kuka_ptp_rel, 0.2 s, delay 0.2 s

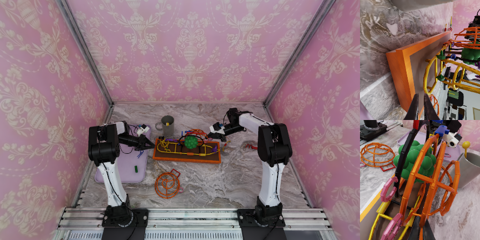R joints 10 122 88 -56 -65 -103, 370 -93 119, -14 89 -43, 95 24 20, 5. L joints 10 124 78 -63 61 30, 348 218 63, -1 -88 -47, -13 -46 88, 8. Camera -120 58 882, 63 0 -78, 0 -100 0

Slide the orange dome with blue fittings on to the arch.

R: PTP_REL {A1 -0.09, A2 -0.11, A3 -0.01, A4 0.45, A5 0.13, A6 -0.04}
R: GRIP(0.0)
L: GRIP(7.1)
